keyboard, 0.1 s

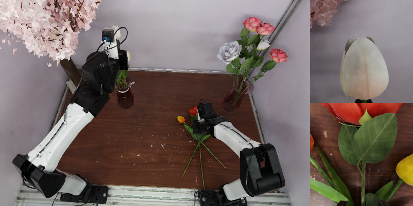R 242 896 410, 0 92 38, 100 -1 1, 28. L -129 463 534, 9 -2 100, 99 5 -9, 2. Camera 959, 1 85 53, 100 -1 0

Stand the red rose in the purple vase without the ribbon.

R> f10 w3 L> a4 f12 w7 j1 x2
